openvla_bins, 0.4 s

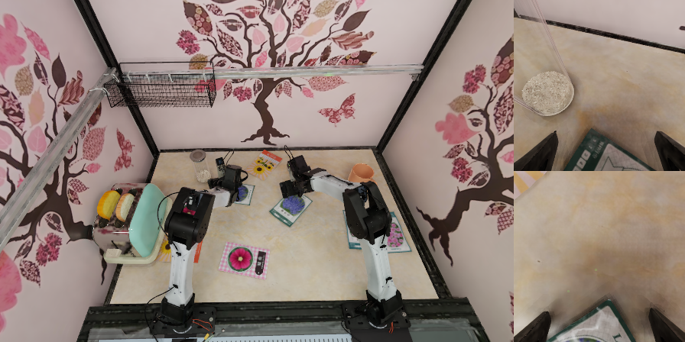R 162 84 1063, -12 24 96, 96 -21 17, 93. L -154 34 1075, -31 -26 91, 93 -29 23, 93. Camera 888, -1 -64 -77

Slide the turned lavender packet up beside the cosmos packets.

125 142 116 129 108 105 255 128 128 128 128 128 128 255
